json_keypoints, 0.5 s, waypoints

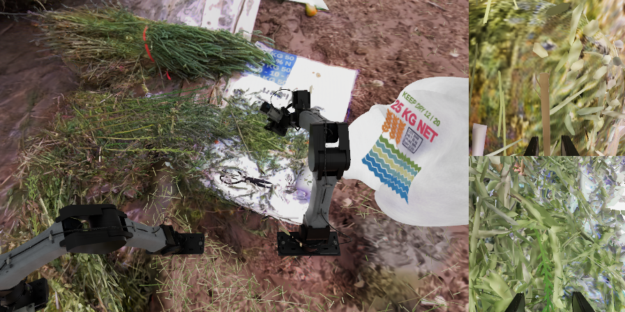R 472 -117 52, 39 60 -70, 90 -40 16, 39. L -188 560 132, -20 10 -98, -41 90 17, 20. Camera -190 10 976, 48 1 -88, 0 -100 -2
{"right": {"points": [425.2, -189.5, 135.8, 445.3, -105.2, 47.8, 498.4, -128.8, 56.9]}, "left": {"points": [-164.0, 548.4, 248.9, -195.9, 577.8, 135.3, -179.9, 542.2, 128.4]}}

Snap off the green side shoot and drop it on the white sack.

{"right": {"points": [422.0, -195.8, 165.0, 441.3, -111.2, 76.8, 495.4, -135.3, 86.0]}, "left": {"points": [-152.7, 542.5, 281.9, -183.7, 572.1, 167.9, -168.0, 535.1, 161.4]}}
